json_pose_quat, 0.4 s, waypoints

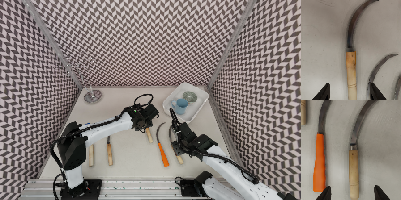R 186 -204 114, 32 13 -94, 37 -93 0, 52. L 320 -12 118, 43 -5 -90, 25 -95 17, 50. Camera -42 -58 798, 63 1 -78, 0 -100 -1
{"right": {"position": [0.186, -0.204, 0.114], "rotation": [0.033, -0.966, -0.188, -0.173], "gripper": 0.052}, "left": {"position": [0.320, -0.012, 0.118], "rotation": [0.055, 0.965, 0.140, 0.215], "gripper": 0.050}}

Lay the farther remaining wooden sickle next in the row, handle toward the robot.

{"left": {"position": [0.325, -0.021, 0.116], "rotation": [0.058, 0.963, 0.140, 0.223], "gripper": 0.051}}
